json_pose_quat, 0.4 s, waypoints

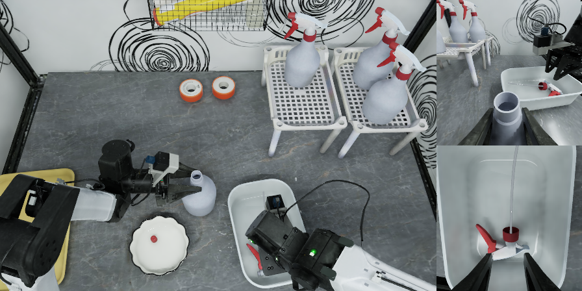R 181 -135 82, 32 6 -95, 18 -98 -1, 42. L 326 44 125, 3 -100 -9, -100 -3 1, 36. Camera 6 1 845, 50 -1 -87, -2 -100 0
{"right": {"position": [0.181, -0.135, 0.082], "rotation": [0.018, -0.983, -0.086, -0.164], "gripper": 0.042}, "left": {"position": [0.326, 0.044, 0.125], "rotation": [0.475, 0.531, -0.510, 0.481], "gripper": 0.036}}

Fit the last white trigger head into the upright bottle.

{"right": {"position": [0.180, -0.138, 0.073], "rotation": [0.016, -0.982, -0.084, -0.166]}, "left": {"position": [0.326, 0.045, 0.121], "rotation": [0.469, 0.531, -0.513, 0.485], "gripper": 0.030}}
